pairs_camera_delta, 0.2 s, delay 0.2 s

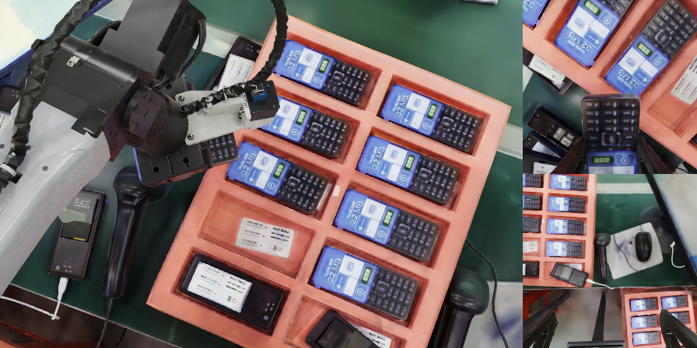R 209 199 458, 18 -21 96, 93 34 -10, 93. L -73 -31 710, 25 16 96, 24 95 -22, 46. Camera 815, 0 -24 -97

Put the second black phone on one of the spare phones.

R: position x=+0 y=+0 z=+0 | L: position x=-42 y=-51 z=+12 rotation rx=-0.5 ry=-6.6 rz=-21.7 grip=-10
